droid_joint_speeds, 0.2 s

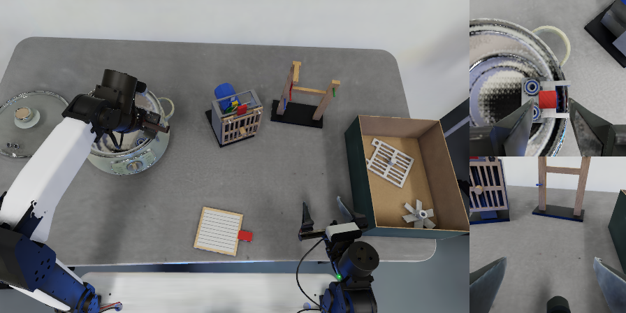R joints 2 1 1 -14 -7 -1, 235 -274 102, 95 14 -28, 14 -99 -2, 87. L joints -16 99 91 -51 1 2, 423 177 175, 47 -15 -87, -31 -95 0, 36. Camera 15 -4 852, 42 -6 -90, -1 -100 6

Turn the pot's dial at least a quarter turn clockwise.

[0.00, 0.00, 0.00, 0.00, 0.00, 0.00, 0.00, -0.25, -0.85, -0.90, 0.51, -0.50, -0.44, 0.65]
